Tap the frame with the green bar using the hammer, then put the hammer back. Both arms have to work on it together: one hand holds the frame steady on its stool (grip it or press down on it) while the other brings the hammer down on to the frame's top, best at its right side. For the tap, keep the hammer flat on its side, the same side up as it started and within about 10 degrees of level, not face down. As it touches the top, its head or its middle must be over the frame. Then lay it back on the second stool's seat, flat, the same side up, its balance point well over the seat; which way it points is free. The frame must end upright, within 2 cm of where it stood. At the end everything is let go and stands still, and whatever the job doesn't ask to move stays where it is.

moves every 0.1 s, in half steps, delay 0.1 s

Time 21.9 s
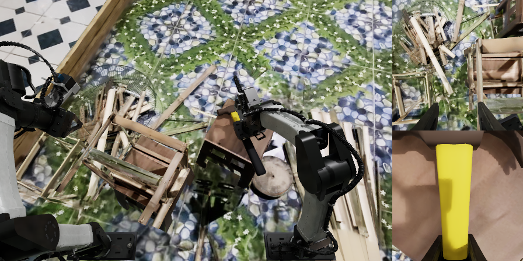C563 R544713356492598520595502531030 L414647333519591536589499455047

R518516505503510498490
R519516504503510498490
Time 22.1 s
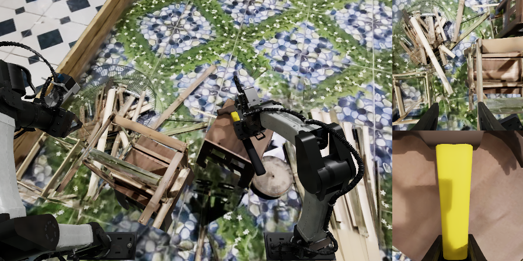C563 R544713356492598520595502531030 L414647333519591536589499455047

R519518504502510496490
R518514503502508496490
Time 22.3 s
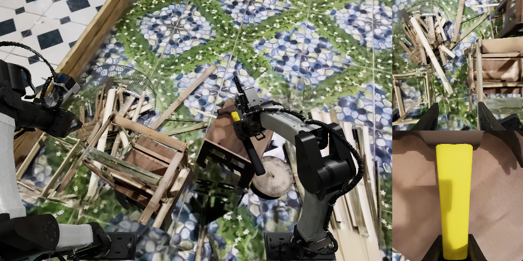C563 R545714356492598521596501530030 L414647333519591536589499455047

R514510503501506497490
R507504503
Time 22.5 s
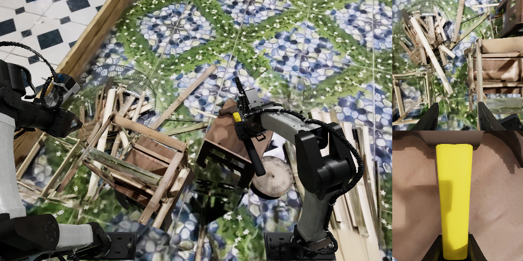C563 R546715356494598521596500528030 L414647333519591536589499455047

hold
hold
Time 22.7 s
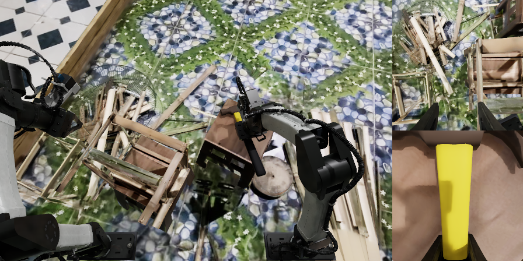C563 R547715356494598521596500526030 L414647333519591536589499455047

hold
R500500500500498500529
R500498500500498500529
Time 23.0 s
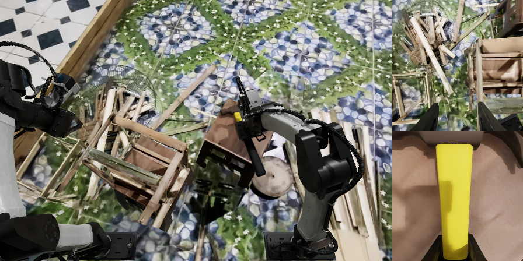C563 R547715356494598521596500526031 L414647333519591536589499455047

R500498500500498500525
R502498489
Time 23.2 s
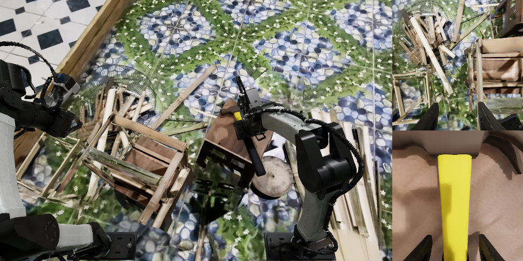C563 R546715358493597524596500526057 L414647333519591536589499455047

R504478481493498497500
R506458475492498498500
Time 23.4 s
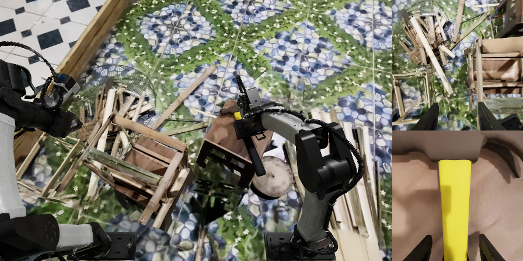C563 R546715359493597525597500526057 L414647333519591536589499455047

R510418463492498498500
R514380451492498498500
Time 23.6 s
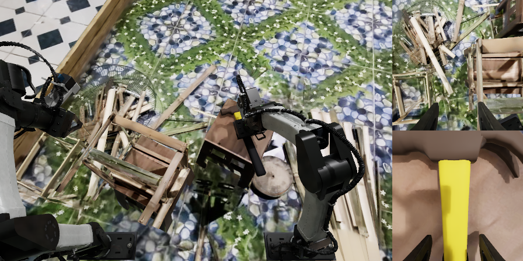C563 R546713359493597525597500526057 L414647333519591536589499455047

R514374444492498498500
R515390438488498496500
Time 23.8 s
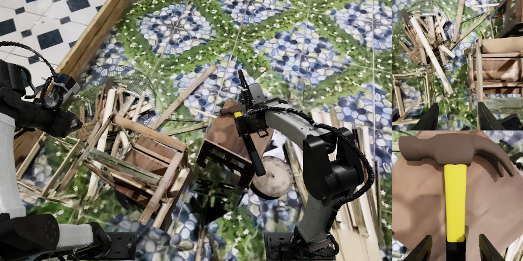C563 R546703358492596528597500526057 L414647333519591536589499455047

R516442440482498495500
R516484443479498492500
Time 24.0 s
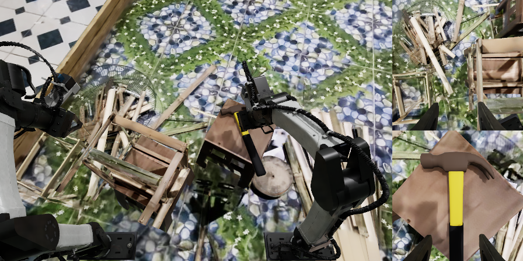C563 R546694358491595531597500526057 L414647333519591536589499455047

R512504448479498492500
R510504456482498495500
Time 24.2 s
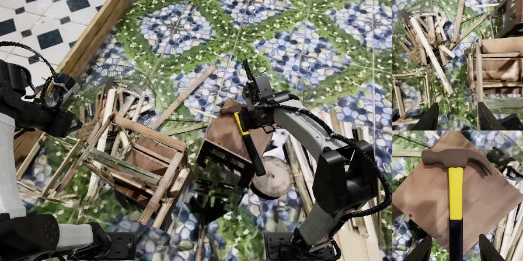C563 R547693356492595529597500526057 L414647333519591536589499455047

R508502460483498496500
R507502462483498496500
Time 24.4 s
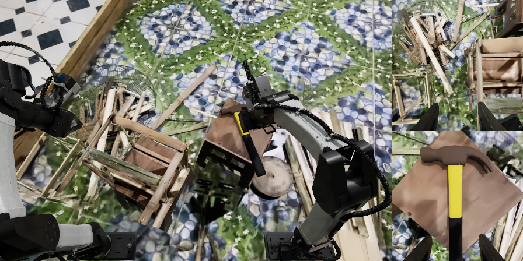C563 R547693355493596528597500526057 L414647333519591536589499455047

R506500465486498497500
R505498473489498498500
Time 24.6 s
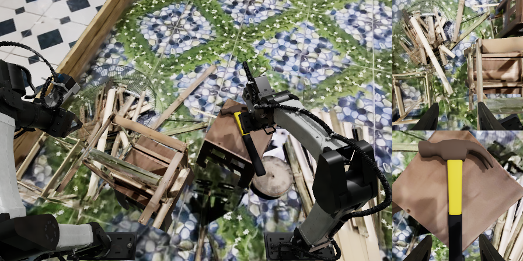C563 R548693354494596525597500526057 L414647333519591536589499455047

R501496483493498500500
R498494489
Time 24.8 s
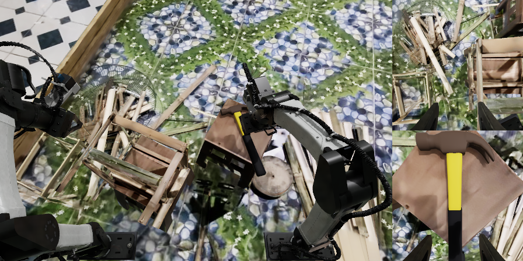C563 R548693352494597523597499526057 L414647333519591536589499455047

R496494498
R496494500
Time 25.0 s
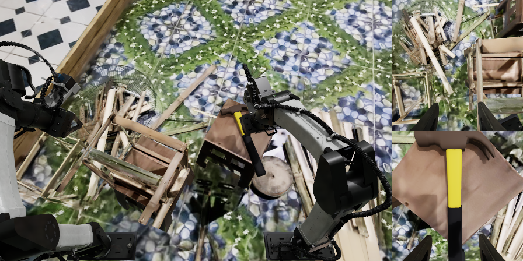C563 R549693351495597522597499526057 L414647333519591536589499455047

R495496503
R497498502
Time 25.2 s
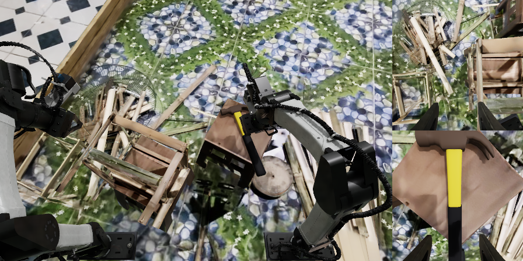C563 R549693351495597522597499526057 L414647333519591536589499455047

hold
hold
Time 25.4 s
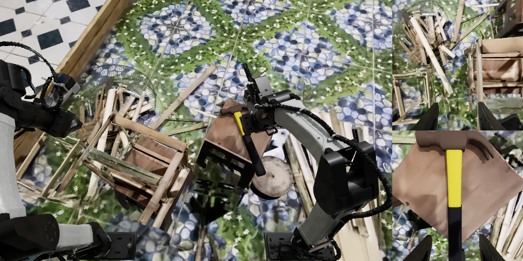C563 R549693351495597522597499526057 L414647333519591536589499455047

hold
hold
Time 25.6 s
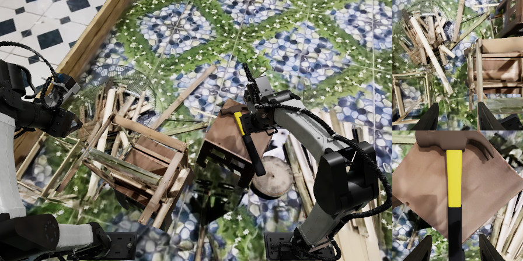C563 R549693351495597522597499526057 L414647333519591536589499455047

hold
hold
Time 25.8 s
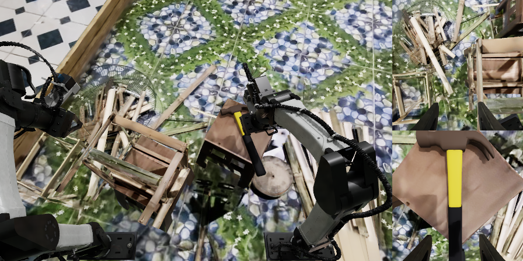C563 R549693351494597522597500526057 L414647333519591536589499455047

hold
hold
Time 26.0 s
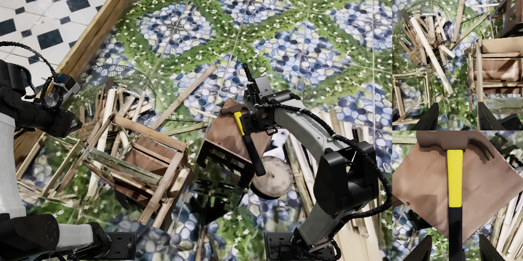C563 R548693351494597522596500526057 L414647333519591536589499455047

hold
hold
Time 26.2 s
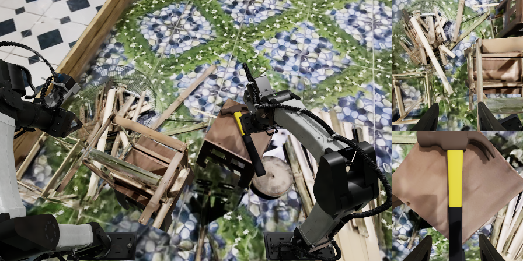C563 R548693351494597522596500526057 L414647333519591536589499455047

hold
hold
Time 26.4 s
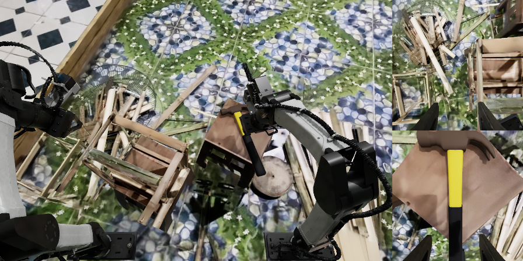C563 R548693351494597522596500527057 L414647333519591536589499455047

done
